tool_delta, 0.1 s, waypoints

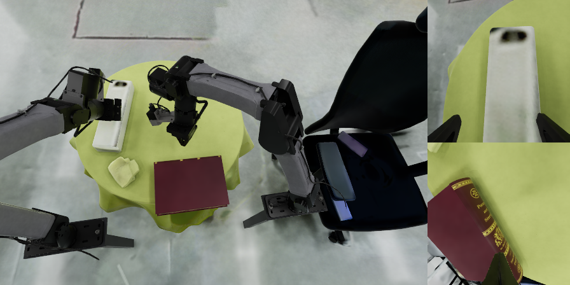R -41 626 303, -6 95 -31, 34 31 89, 0. L -308 632 426, -8 77 63, 100 9 2, 88. Camera 719, 8 90 44, 100 -9 0

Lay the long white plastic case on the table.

R498500503501499500500 L509517500489507499501
